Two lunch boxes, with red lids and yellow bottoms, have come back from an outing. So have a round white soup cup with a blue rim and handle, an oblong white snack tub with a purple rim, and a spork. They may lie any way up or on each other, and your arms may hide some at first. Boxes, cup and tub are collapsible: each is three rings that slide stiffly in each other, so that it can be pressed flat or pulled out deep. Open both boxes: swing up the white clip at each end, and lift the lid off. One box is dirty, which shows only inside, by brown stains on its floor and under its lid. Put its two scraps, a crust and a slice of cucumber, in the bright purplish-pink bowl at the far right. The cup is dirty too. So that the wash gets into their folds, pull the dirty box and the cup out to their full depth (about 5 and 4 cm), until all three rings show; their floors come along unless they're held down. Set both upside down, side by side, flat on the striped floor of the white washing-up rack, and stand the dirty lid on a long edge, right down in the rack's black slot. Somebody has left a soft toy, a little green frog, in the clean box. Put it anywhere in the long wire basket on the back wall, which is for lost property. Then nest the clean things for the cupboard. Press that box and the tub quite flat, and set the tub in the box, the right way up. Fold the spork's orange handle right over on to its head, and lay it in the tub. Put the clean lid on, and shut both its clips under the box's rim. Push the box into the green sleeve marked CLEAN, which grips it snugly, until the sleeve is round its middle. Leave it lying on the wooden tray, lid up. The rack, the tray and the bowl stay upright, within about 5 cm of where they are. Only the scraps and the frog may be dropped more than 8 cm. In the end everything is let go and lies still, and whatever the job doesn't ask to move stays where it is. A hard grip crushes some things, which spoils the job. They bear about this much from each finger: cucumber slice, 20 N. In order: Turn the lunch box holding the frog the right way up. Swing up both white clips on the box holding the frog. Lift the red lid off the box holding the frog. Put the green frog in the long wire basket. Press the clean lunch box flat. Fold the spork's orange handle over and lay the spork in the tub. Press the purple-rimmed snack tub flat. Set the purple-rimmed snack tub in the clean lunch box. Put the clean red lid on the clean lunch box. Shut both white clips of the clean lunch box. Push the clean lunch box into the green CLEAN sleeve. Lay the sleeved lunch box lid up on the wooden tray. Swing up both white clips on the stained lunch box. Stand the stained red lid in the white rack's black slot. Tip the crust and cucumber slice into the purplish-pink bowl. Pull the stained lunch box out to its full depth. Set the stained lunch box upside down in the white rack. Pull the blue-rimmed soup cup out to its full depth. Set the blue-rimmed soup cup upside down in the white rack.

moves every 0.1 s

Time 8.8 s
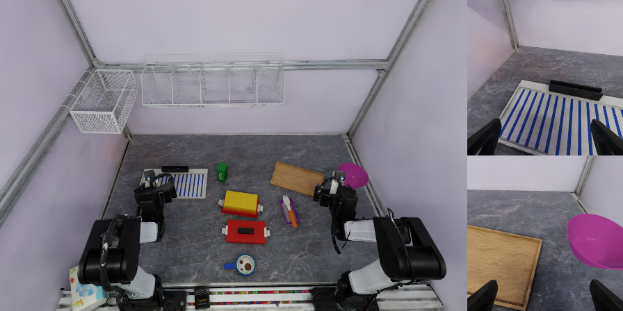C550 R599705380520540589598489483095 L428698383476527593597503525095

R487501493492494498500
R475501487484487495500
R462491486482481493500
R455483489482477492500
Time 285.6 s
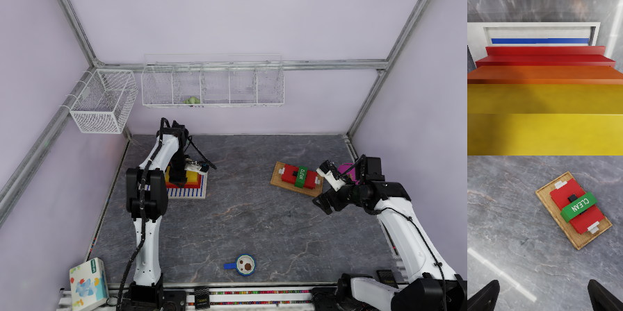C550 R578680353468582547581498559091 L450710389504600500497500400078

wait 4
L501510502501500500490
L501517503502500500490
L502523504
L502523504502500500490
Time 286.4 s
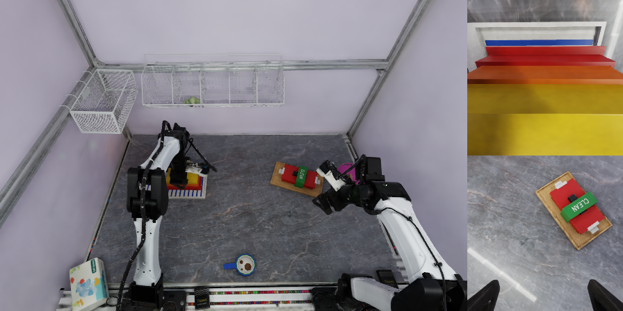C550 R578680353468582547581498559091 L451714389503600501497501400078

L502519507504500499490
L501514505503500499490
L501512503
L501511501
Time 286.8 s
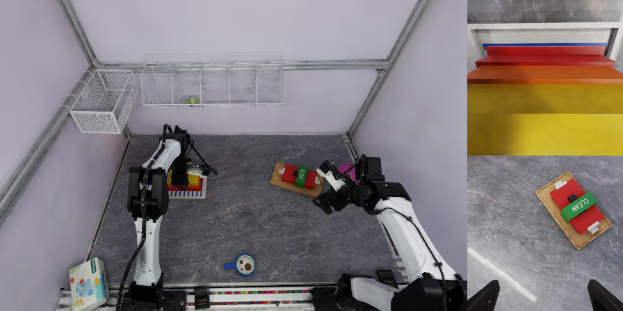C550 R578680353468582547581498559091 L451717390503600503496503400078

L500513498500500500490
L500513497499500500490
L500510499
L500509498
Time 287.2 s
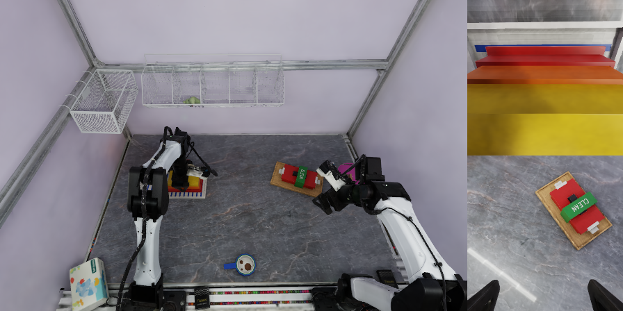C550 R578680353468582547581498559091 L451719390503600502496502400078

L500507496498500500490
L500506497
L500505497
L500504497499500500516
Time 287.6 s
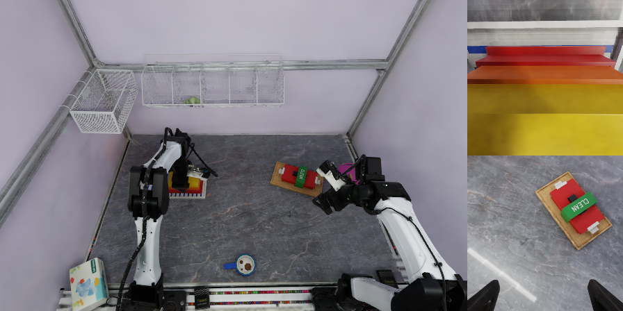C550 R578680353468582547581498559091 L451721389503600501496501400079

L500502498500500500516
L500502498500499500512
L500501498
hold
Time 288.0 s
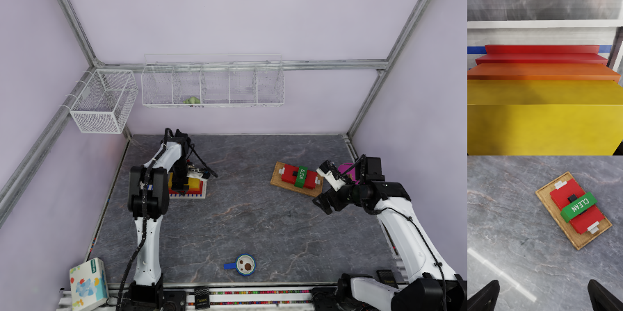C550 R578680353468582547581498559091 L451721388503600500496500400092

hold
hold
L500498501
L500498501
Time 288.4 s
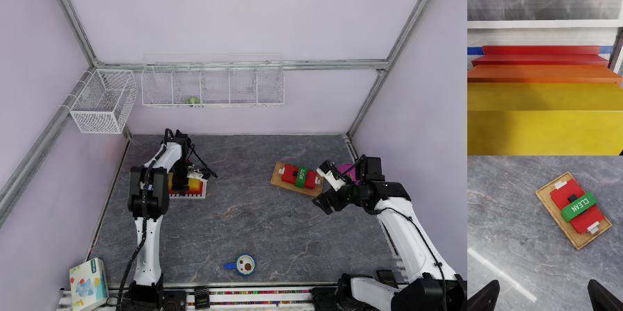C550 R578680353468582547581498559091 L451722388503600500496500400092

L500497501
L500497501
L500497501
L500497501
L500497501
L500497501
L500497501
L500497501
L500497501
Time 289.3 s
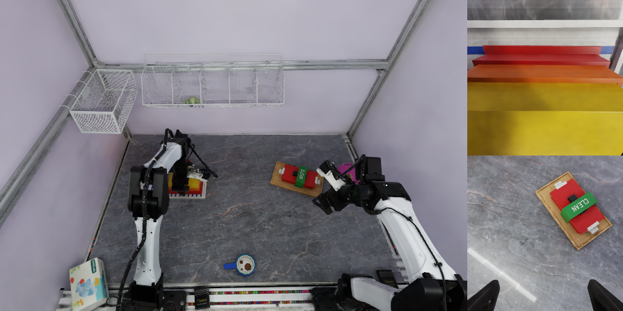C550 R578680353468582547581498559091 L451722388503600501497501400092

L500497501
hold
hold
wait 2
R481507488498493497491 L500479496498501500500
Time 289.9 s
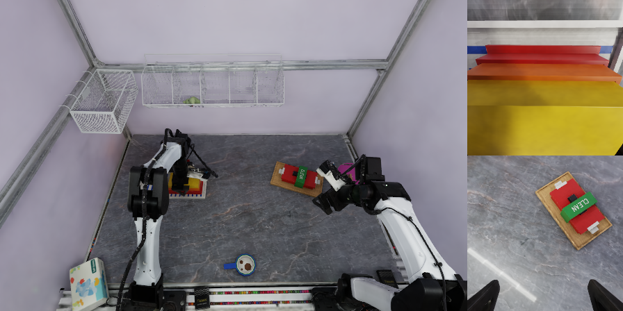C550 R577680353468582547581498559089 L451721389503600501497501400092

R463514476497487495491 L499459493497500500500
R446520465496481493482 L500442496499500500500
R444525459496480492482 L500436497500501500500
R446526461495481492482 L500458493
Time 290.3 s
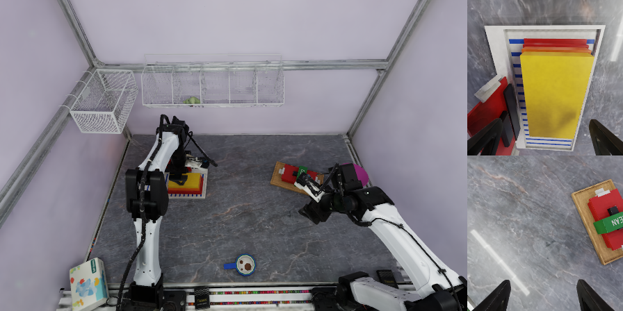C550 R560684343463585536563495577065 L451703392503600506497506400092

R448527463496482492482 L500482489495501500500
R448526465496483492482 L499502485492501500500
R447528466496483492482 L500507490494501500500
R446528467497482492488 L501507495496501500500
